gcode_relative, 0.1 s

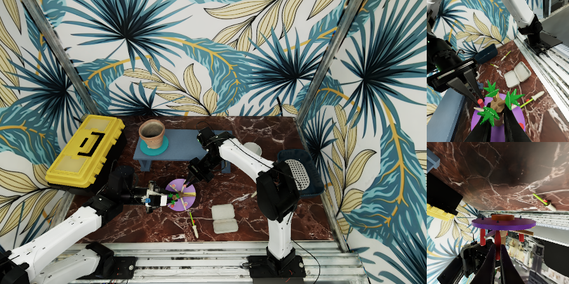R 254 23 163, -37 67 -65, -63 -69 -36, 9. L 190 63 187, 11 -94 -32, -87 6 -49, 15. Camera -115 -56 882, 62 -2 -78, -1 -100 2

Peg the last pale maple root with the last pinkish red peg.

T1 G91 G1 X0.5 Y-0.5 Z-2.6 A0.0 B0.0 C0.0 S0.0
T2 G91 G1 X0.0 Y0.0 Z0.0 A0.0 B0.0 C0.0 S0.0
